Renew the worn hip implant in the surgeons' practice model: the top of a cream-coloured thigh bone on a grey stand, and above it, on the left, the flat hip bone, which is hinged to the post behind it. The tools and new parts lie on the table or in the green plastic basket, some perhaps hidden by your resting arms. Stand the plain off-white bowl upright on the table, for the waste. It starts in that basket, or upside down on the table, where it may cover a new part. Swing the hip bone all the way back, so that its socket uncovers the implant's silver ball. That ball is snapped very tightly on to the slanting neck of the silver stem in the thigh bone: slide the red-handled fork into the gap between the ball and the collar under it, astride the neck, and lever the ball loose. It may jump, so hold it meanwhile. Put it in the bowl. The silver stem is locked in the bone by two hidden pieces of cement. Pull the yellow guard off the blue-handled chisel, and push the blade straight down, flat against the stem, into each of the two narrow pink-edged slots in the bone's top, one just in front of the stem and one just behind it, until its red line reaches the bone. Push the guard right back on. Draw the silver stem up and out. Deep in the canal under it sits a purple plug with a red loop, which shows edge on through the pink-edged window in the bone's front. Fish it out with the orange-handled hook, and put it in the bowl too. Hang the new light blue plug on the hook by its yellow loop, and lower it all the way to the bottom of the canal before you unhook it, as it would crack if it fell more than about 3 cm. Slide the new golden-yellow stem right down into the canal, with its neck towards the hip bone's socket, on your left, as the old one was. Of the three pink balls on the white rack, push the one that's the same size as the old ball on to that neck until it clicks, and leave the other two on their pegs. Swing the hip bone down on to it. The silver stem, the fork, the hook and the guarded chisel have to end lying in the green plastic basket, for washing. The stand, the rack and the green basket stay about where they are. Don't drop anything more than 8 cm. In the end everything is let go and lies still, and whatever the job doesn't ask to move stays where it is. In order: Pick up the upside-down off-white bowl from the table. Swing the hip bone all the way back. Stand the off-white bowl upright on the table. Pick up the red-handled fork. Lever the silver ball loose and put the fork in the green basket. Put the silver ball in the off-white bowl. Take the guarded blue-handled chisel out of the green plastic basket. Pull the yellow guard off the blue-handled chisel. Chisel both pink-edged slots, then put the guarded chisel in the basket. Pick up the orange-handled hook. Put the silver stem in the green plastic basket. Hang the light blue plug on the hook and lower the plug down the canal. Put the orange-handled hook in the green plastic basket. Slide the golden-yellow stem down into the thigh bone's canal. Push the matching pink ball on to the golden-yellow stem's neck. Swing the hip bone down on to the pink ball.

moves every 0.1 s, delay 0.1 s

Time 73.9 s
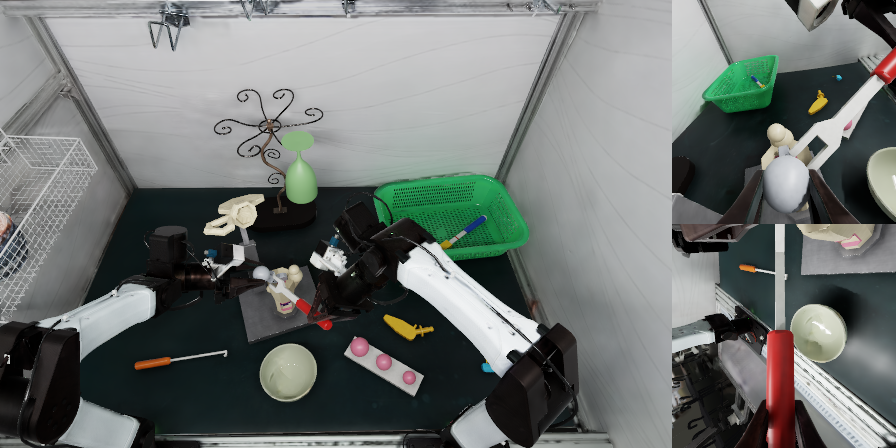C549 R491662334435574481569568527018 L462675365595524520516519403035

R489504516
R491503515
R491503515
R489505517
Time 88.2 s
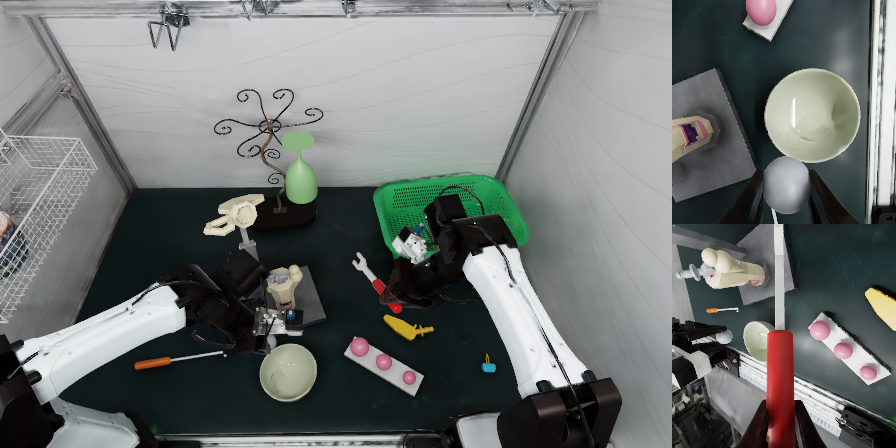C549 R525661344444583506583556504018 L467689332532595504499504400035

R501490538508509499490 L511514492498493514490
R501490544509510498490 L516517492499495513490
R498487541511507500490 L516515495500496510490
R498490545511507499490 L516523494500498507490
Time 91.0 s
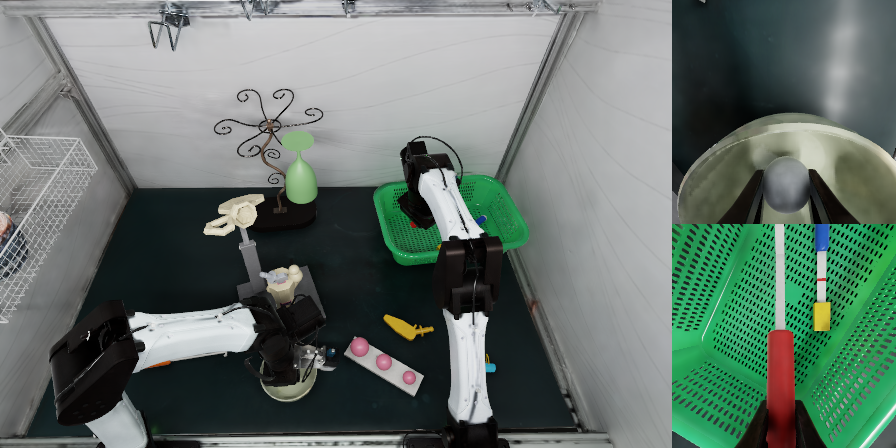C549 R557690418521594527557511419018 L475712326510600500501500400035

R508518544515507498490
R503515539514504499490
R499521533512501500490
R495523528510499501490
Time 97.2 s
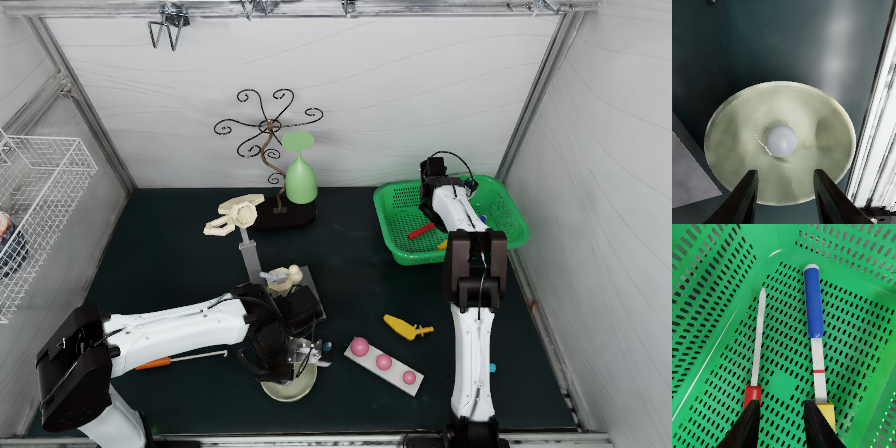C549 R580702429541582539560508420035 L472702325506600498501498400046

R530510505499495491500 L505487506503499495500
R522512504499496492500 L505488506502500496500
R518511505500496494500 L504491505502500497500
R513508505500497495500 L501497503
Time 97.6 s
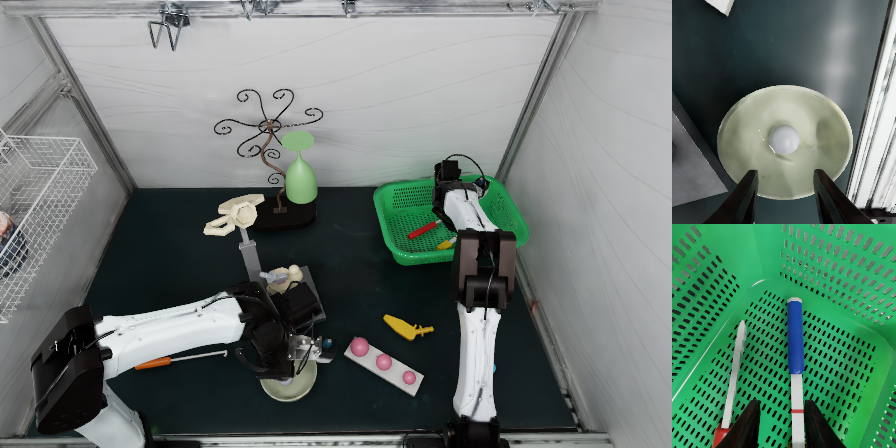C549 R588705429546580539562503422035 L474699326510600500502500400046

R511508504500498496500 L499500500
R510508503500499497500
R510511501 L499502499
R510512500 L499502499
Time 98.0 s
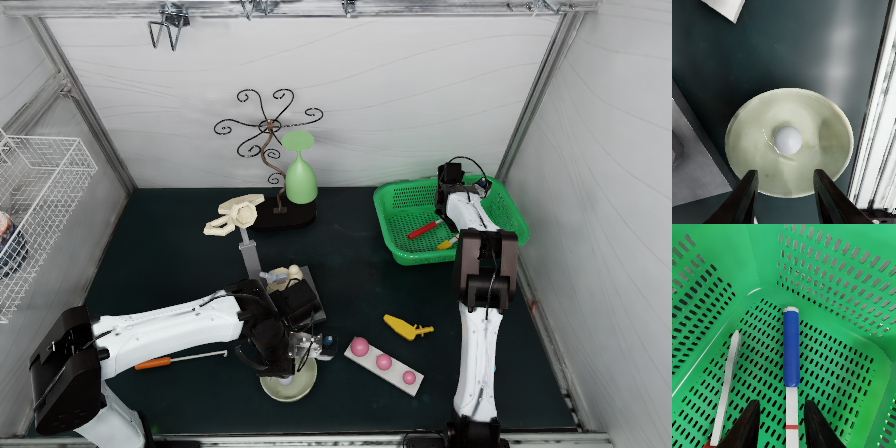C549 R590705430548578540563502422035 L474699326510599501501501400046

R511512500499499498500 L499502499
R510511500
R507509501 L499502499
R505507502
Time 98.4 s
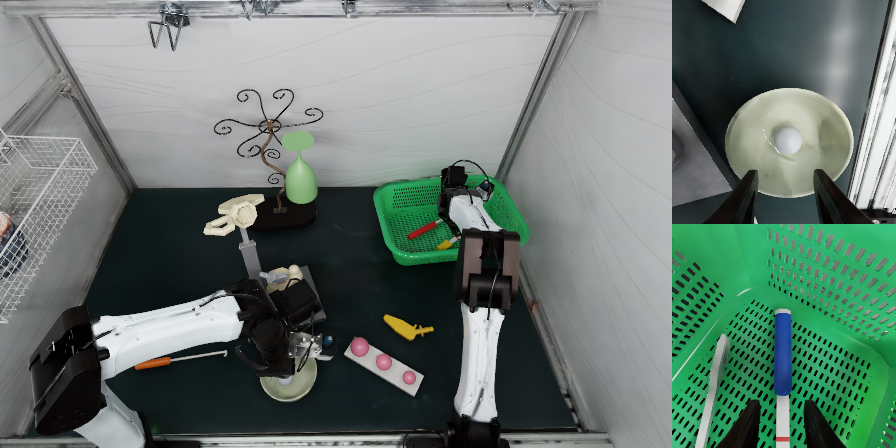C549 R592708429549578540563501422035 L474699326510599501501501400046

R503505503
R503505503
R503505502
R503505502
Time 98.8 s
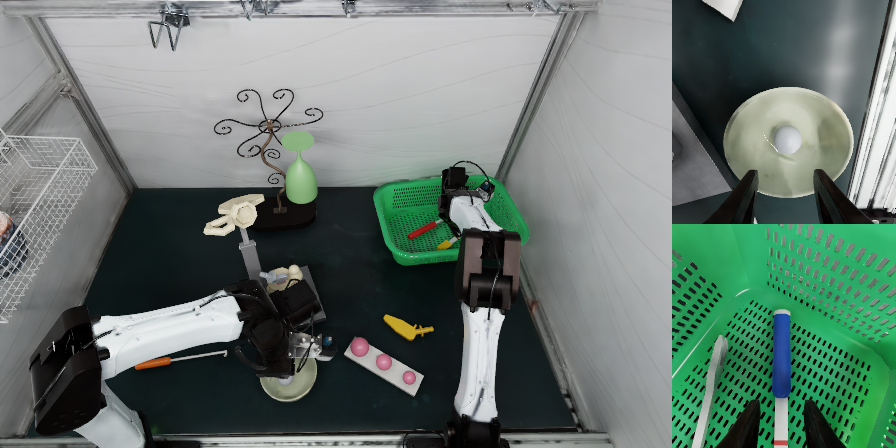C549 R593707429549577540563501422035 L474699326510600500501500400046

R503505501
R502506501
R501505500
R500503500
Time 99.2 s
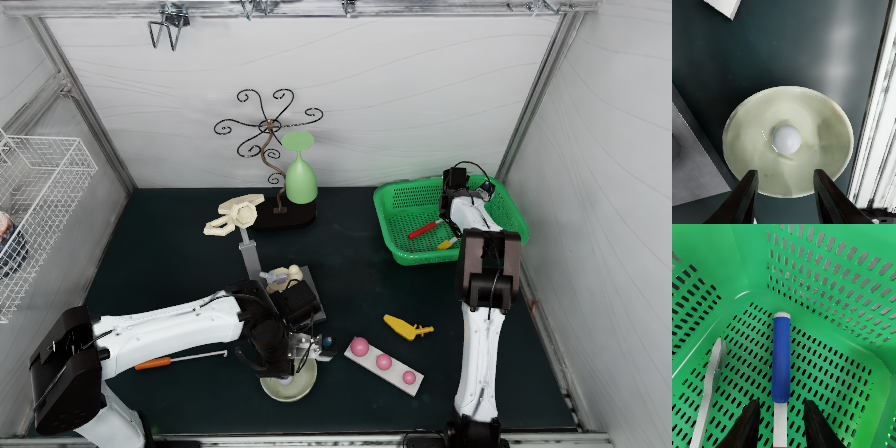C549 R593709430549577540564500423035 L473699326510600500501500400046

hold
hold
hold
R501503502500501500510
R502506503500501500510
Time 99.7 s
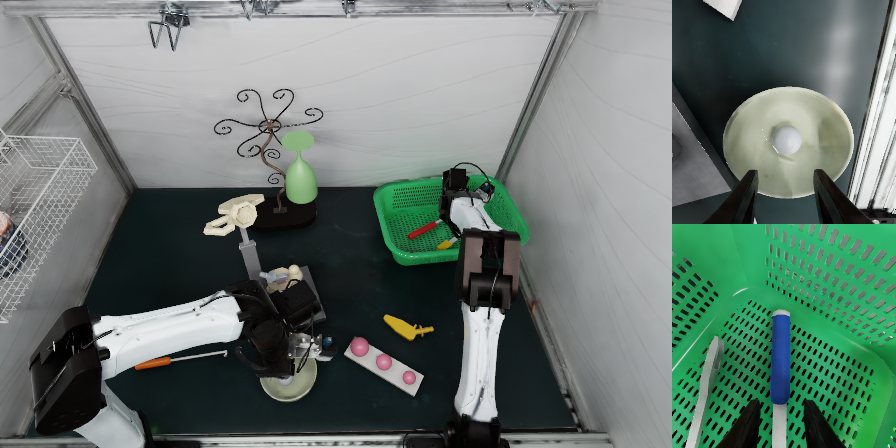C549 R593709430549578540564500423039 L474699326510600500501500400046

R504510505500502500505
R506510507
R508506509
R507500507503502500500
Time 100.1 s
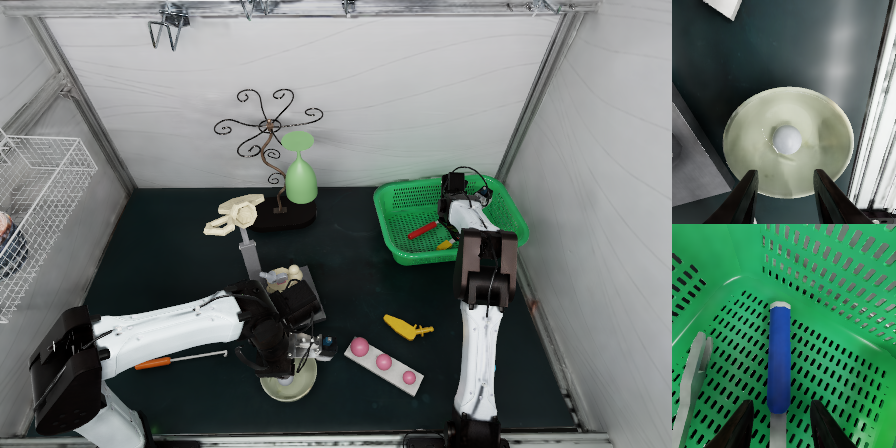C549 R594715430549579538563498423044 L474699326510600500501500400046

R506498508503501500500
R505497508503501500500
R505499509
R504501508
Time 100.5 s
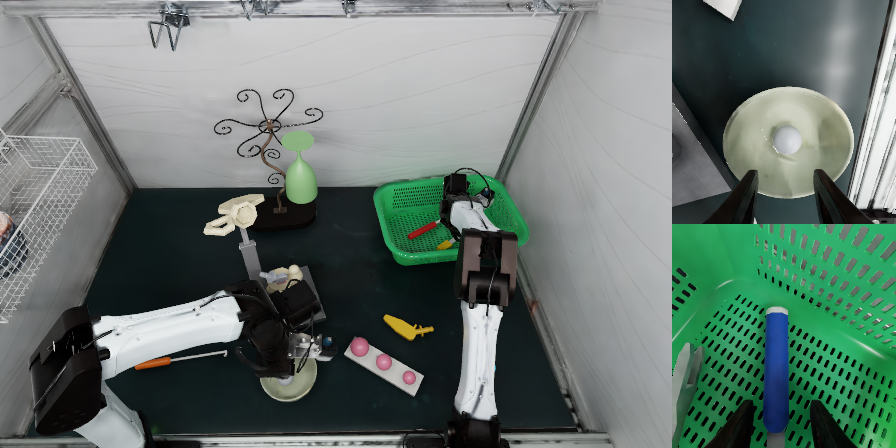C549 R596716431549578538562498422044 L474699326510600500501500400046

R504501506
R503501505
R502501504
R501500503
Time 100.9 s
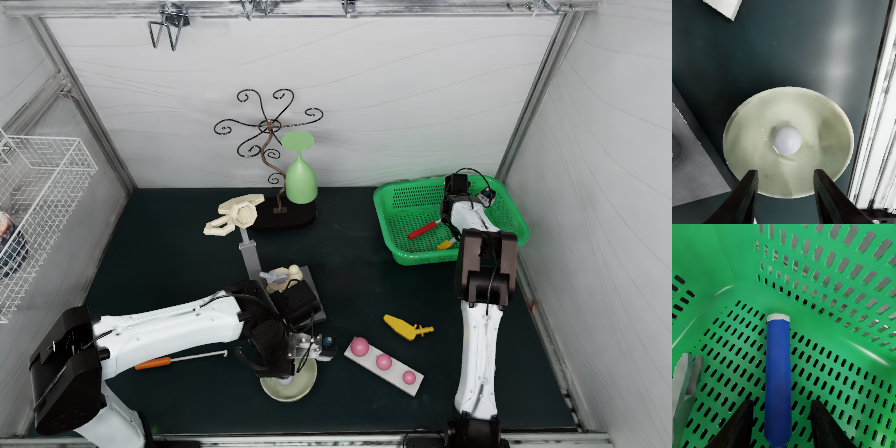C549 R597716432550578539562499422044 L474699326510600500501500400046

R501500502
R500501502
R500500502
hold
hold
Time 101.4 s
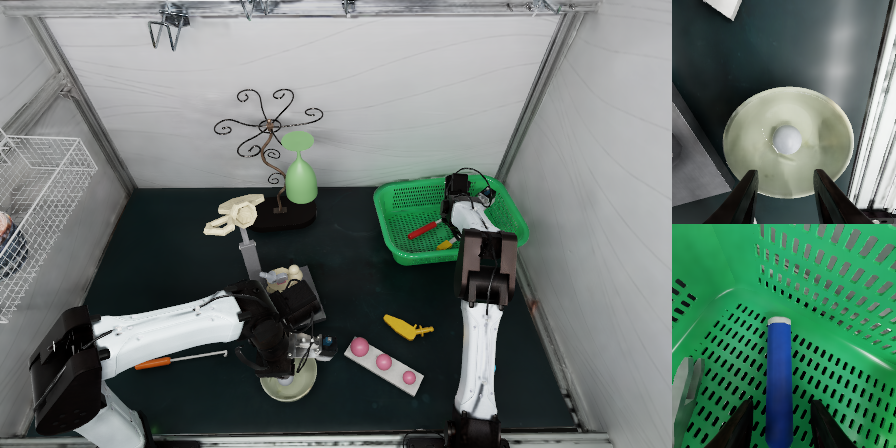C549 R597716433550577539562500421044 L474699326510600501501500400046

hold
hold
R499501500500500501460
R499501500500500501460
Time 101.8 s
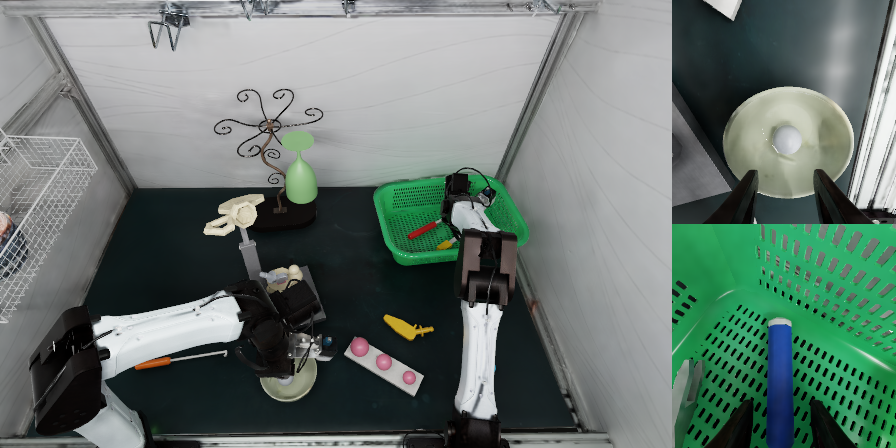C549 R597716433550577539562500421023 L474699326510600501501500400046

R499501499499500501478
R499501499499500501484
R499501499499500501484
R499501499500500500484
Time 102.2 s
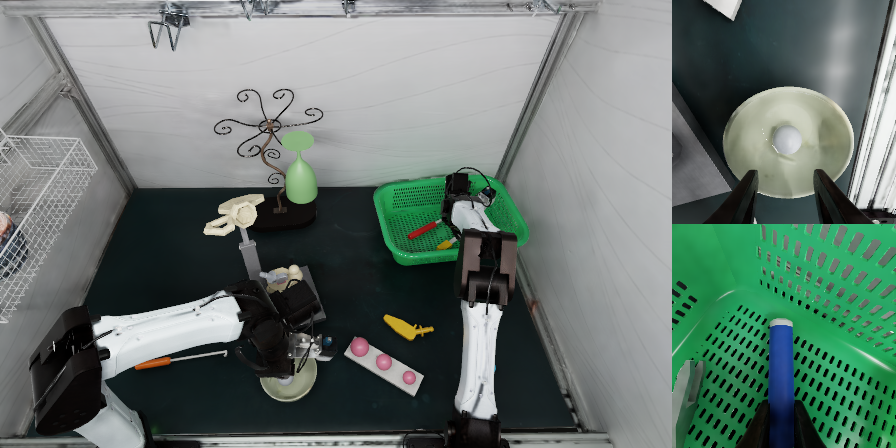C549 R597716433550577539562500422017 L474699326510600501501500400046

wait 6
R497498497499500500490 L503495500497497498500
R494496495497499501490 L505491499494493496500
R493485492495500501490 L512481501491488492500
R493474489494500501490 L519471504489484488500
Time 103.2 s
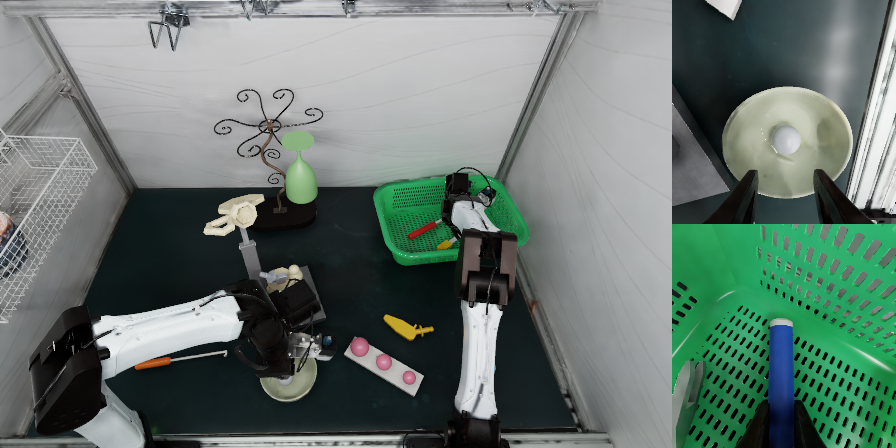C549 R597716433550578539562500422018 L474699326511599499504498400046

R493456490494500501490 L526462507489482485500
R492441493496500501490 L528460508488481484500
R492426502503500500490 L527460508486480484500
R491421507509500500490 L527461509485479484500
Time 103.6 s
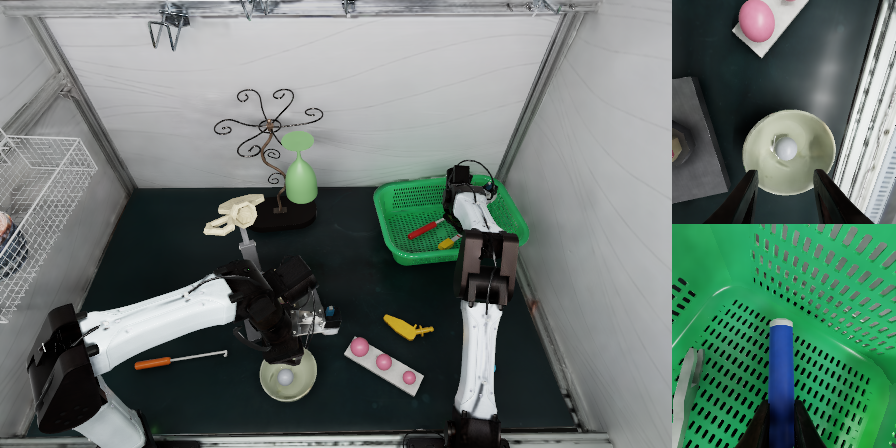C549 R597709431549581533562494422018 L480688330526597496520490402046

R487430505513499501490 L527463509485479484500
R483433504517499503490 L528464509485480484500
R476436495521499504490 L529465510485480484500
R471440490524499506490 L530464512485480484500
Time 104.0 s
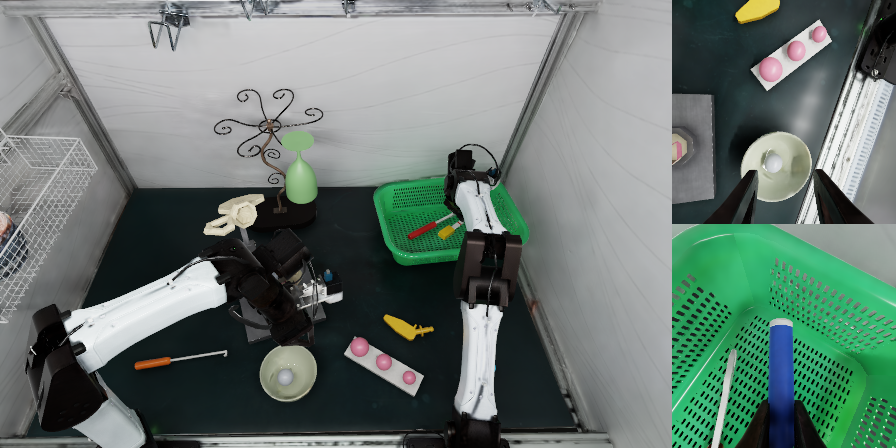C549 R594697431547580537563499422018 L487676333542590494537477410046

R467446485524499507490 L529466513486481484500
R466447488526499507490 L529469514487482485500
R470451493525499507490 L526474513488485487500
R471453490524499507490 L524477512490488488500
